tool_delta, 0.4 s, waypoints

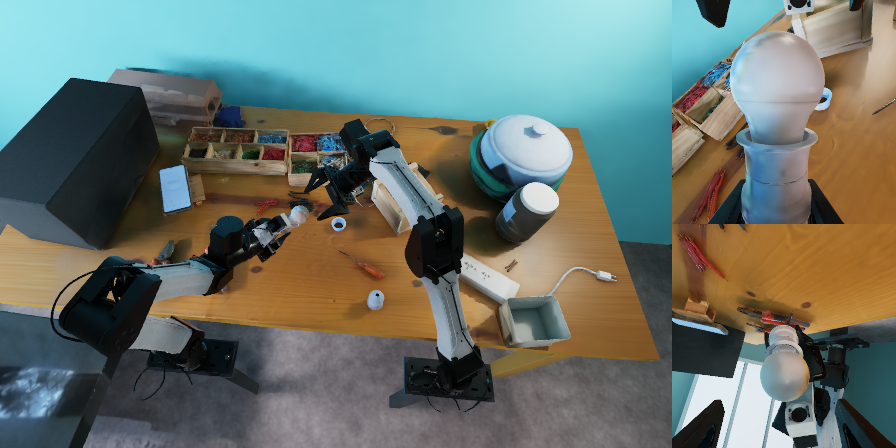R -38 750 496, -73 66 -20, 43 20 -88, 79. L -127 826 467, 63 39 67, 56 38 -74, 40. Camera 935, 2 86 50, 100 -2 0

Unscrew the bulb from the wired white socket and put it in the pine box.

R498504546501500500501 L500501500499500500490
